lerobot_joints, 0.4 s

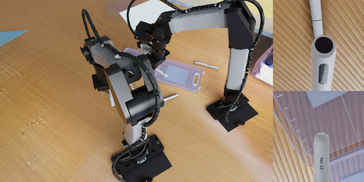R joints 37 107 83 -62 3 22, 296 -20 80, 9 0 -100, 26 -97 3, 11. L joints 1 86 64 -65 3 13, 260 223 96, 4 -5 -100, -22 -97 4, 12. Camera -178 332 720, 50 -27 -82, -47 -88 0
{"right_j1.pos": 36.8, "right_j2.pos": 107.2, "right_j3.pos": 83.1, "right_j4.pos": -62.0, "right_j5.pos": 3.0, "right_j6.pos": 21.5, "right_grip.pos": 12, "left_j1.pos": 0.5, "left_j2.pos": 86.4, "left_j3.pos": 63.5, "left_j4.pos": -65.3, "left_j5.pos": 3.2, "left_j6.pos": 13.5, "left_grip.pos": 13}

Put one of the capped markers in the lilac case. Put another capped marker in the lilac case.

{"right_j1.pos": 28.9, "right_j2.pos": 98.5, "right_j3.pos": 74.0, "right_j4.pos": -58.3, "right_j5.pos": 0.5, "right_j6.pos": 3.6, "right_grip.pos": 1, "left_j1.pos": -7.5, "left_j2.pos": 91.6, "left_j3.pos": 70.9, "left_j4.pos": -64.4, "left_j5.pos": 3.3, "left_j6.pos": -6.5, "left_grip.pos": 0}
